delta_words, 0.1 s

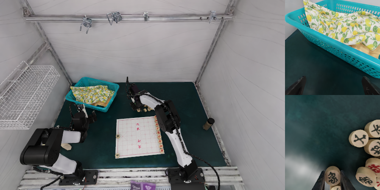R -50 852 592, -18 93 31, 86 0 52, 25. L -391 793 496, -23 42 88, 97 -1 26, 93. Camera 872, 0 77 64, 100 0 0

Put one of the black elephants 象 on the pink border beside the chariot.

R left 4 up 35 away 3 tipaway 3 tipleft 2 close 4 L right 0
